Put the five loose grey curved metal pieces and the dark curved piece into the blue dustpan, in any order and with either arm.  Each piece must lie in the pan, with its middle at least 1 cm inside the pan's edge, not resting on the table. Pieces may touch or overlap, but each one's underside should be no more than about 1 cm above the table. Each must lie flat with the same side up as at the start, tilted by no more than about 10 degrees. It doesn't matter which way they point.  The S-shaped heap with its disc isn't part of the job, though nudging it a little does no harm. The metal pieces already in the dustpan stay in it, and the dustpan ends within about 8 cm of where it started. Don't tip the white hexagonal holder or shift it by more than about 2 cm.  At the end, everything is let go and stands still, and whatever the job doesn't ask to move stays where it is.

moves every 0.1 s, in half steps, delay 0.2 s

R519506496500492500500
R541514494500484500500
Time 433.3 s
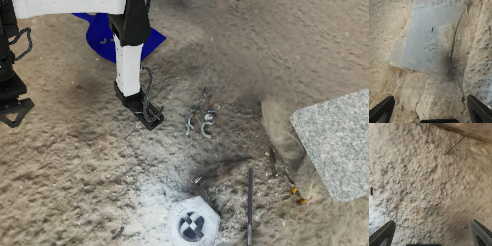C567 R402617305465587466431500572094 L554622145467589470432499573094

R582526485500462500500
R617526480498444503500
R643528473496420502490
R655532470497406501490
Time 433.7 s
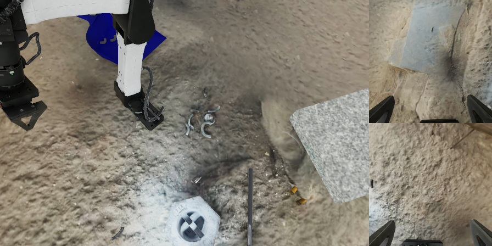C567 R409622305470590467425500566094 L554622145467589470432499573094

R662542467504390498486
R667550470509380494491
R667552477515374496486
R666554486519372496490
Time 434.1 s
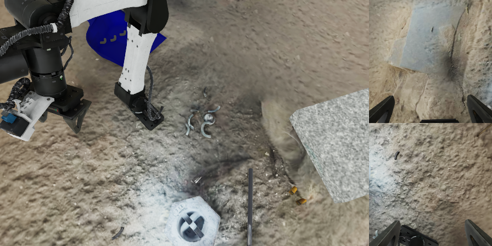C567 R432628300488590458403498523079 L554622145467589470432499573094

R662552503521370502486
R656554516524372504491
R646558533523372508487
R637558547523374513491
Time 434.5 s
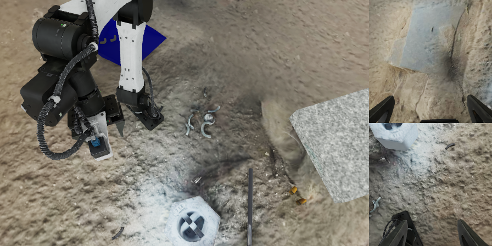C567 R457637295514593467410497456061 L554622145467589470432499573094

R625558562519374518489
R615558570514376522493
R601560583508376524492
R593562587502376526495
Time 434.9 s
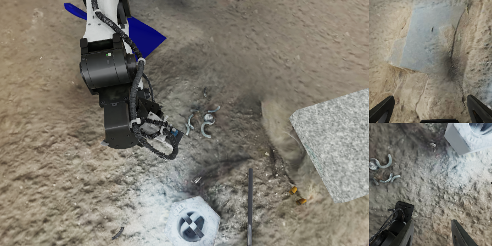C567 R480646301522597491461501408046 L554622145467589470432499573094

R582562596496376524500
R576566602494378523500
R564570613489380519500
R555572619489384517500
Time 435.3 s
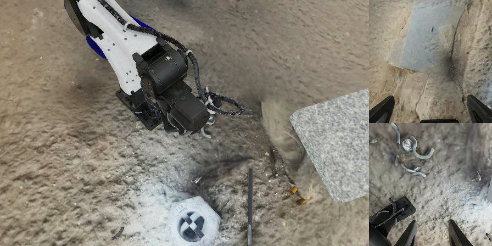C567 R498656316511599505529501404040 L554622145467589470432499573094

R547576621488392511500
R548576619487398508500
R547582616491410503500
R551584614493420500500
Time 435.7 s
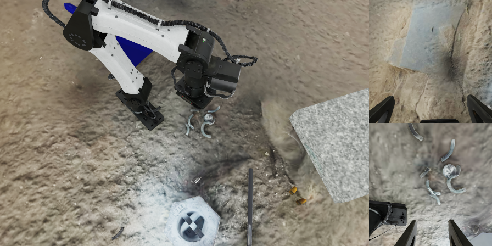C567 R507667337500600503582502442040 L554622145467589470432499573094

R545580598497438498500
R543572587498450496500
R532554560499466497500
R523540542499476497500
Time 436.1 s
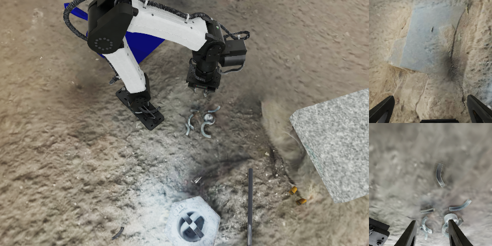C567 R514681355497600499598503482040 L554622145467589470432499573094

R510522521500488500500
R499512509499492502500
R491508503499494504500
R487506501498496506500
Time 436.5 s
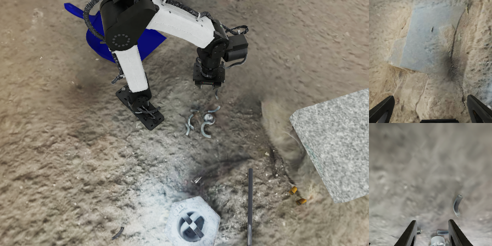C567 R519686362500600499600500493040 L554622145467589470432499573094

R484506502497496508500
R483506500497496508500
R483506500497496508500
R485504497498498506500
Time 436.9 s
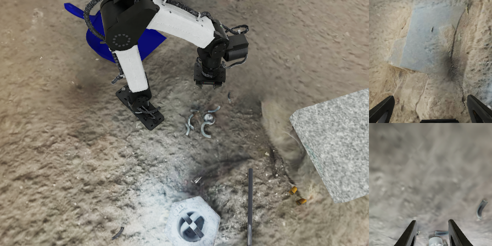C567 R520687362501600500600499494040 L554622145467589470432499573094

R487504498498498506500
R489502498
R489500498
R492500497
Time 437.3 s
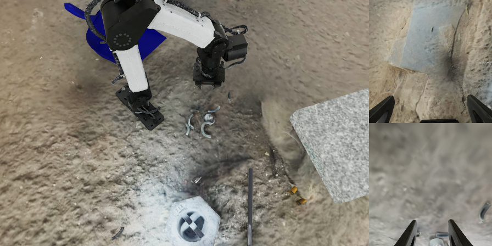C567 R519687363500600499600500495040 L554622145467589470432499573094

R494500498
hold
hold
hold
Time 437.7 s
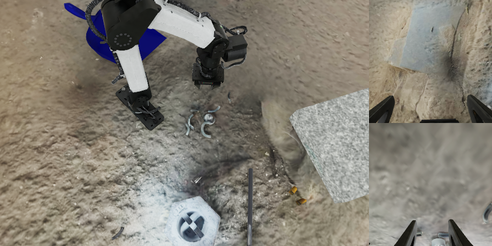C567 R518687362498600499600501495040 L554622145467589470432499573094

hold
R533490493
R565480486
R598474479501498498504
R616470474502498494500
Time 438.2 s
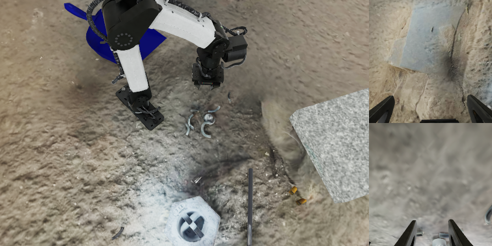C567 R519688362496600498600504496040 L554622145467589470432499573094

R607484473502496494500
R594498474
R561512481
R536518486
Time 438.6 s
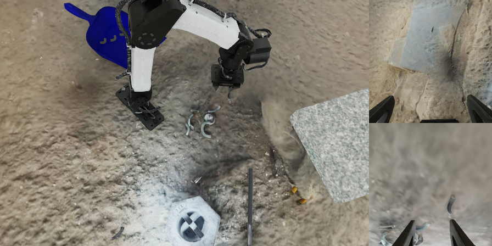C567 R535686360497600499600502497043 L554622145467589470432499573094

R520510492
R522504493
R522502493502502494500
R522502493502502494500
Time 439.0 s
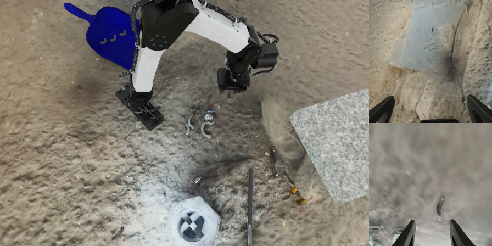C567 R538688358495600498600505499043 L554622145467589470432499573094

R521502495502502494500
R522502493502504494500
R521500495500502493500
R518498498500502493500
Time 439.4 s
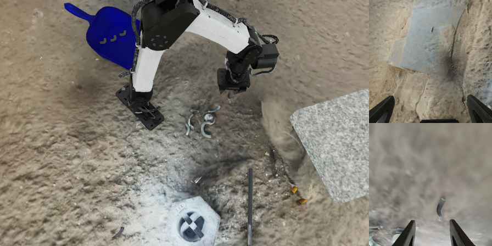C567 R538689358495600498600505500043 L554622145467589470432499573094

R516496501502500494500
R512496501
R507496500
R504496501
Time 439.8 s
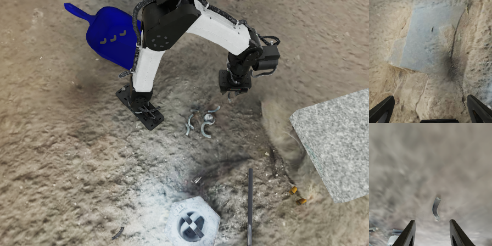C567 R540689357497600499600503499043 L554622145467589470432499573094

R502496501
hold
hold
hold
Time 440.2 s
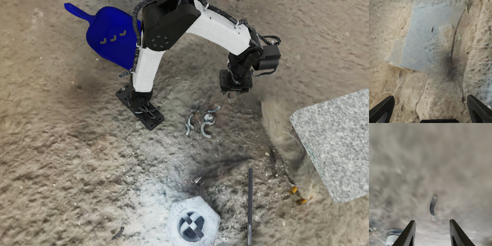C567 R541689357498600499600502499043 L554622145467589470432499573094

hold
R501510496500492500500
R503522492500482500500
R503530492500482500500
R500538493499484502500
R493536496499490504500
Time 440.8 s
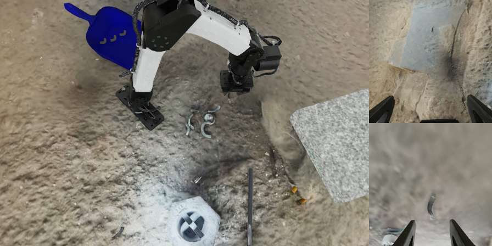C567 R542689357499600499600501503043 L554622145467589470432499573094

R488536497499494504500
R485532497
R484530499
R484524499
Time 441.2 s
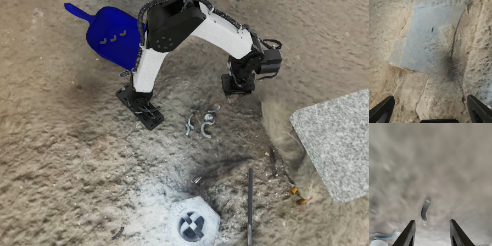C567 R543692356500600499600500508043 L554622145467589470432499573094

R484522499
R482520498
R481518497498500506500
R479518498498500506500
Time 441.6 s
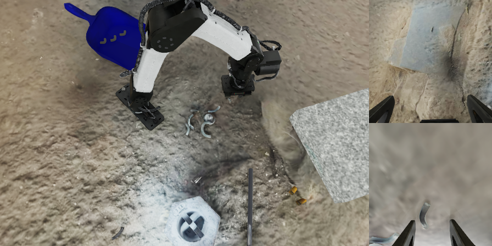C567 R544693356501600499600499508043 L554622145467589470432499573094

R479518498498500506500
R482514498
R491508499
R493508500
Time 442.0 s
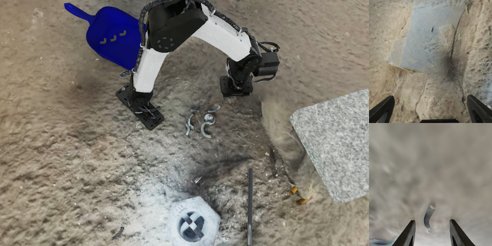C567 R542695356499600499600501508043 L554622145467589470432499573094

R493508500
R493508500
R493508500
R493508500
R493508500
R493508500
R493508500
R493508500
R493506500501500503460
R493504500501500503460
R488504499499500504479
R491504499499500504489
